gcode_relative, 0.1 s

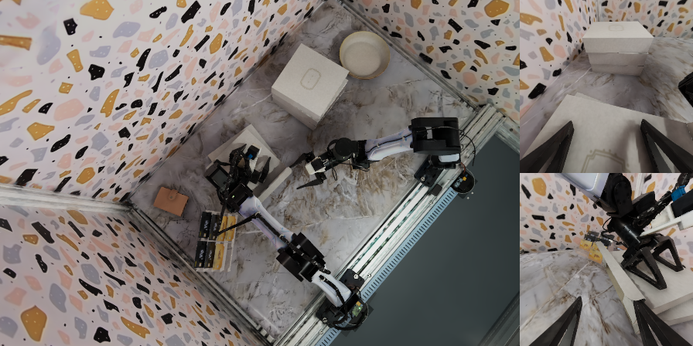R 371 87 110, 42 90 -12, 91 -42 5, 69. L 524 102 101, 15 -89 -43, -99 -16 -1, 90. Camera 367 282 1164, 10 -13 -99, -79 -62 0

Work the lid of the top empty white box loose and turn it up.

T1 G91 G1 X0.9 Y0.0 Z-0.2 A-0.1 B0.0 C-0.1 S69.8
